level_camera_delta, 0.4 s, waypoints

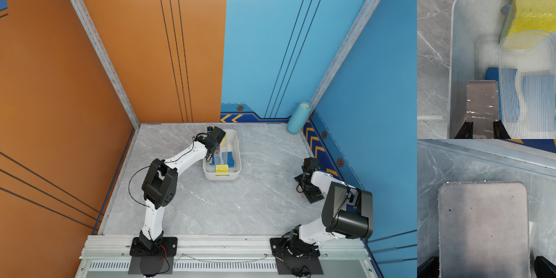R 509 864 359, 41 91 10, 25 0 -97, 94. L -2 764 554, -1 82 57, 100 1 0, 18. Camera 881, -1 77 64, 100 1 0

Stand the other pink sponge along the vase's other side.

R499501501500500501462 L502495498502500499498
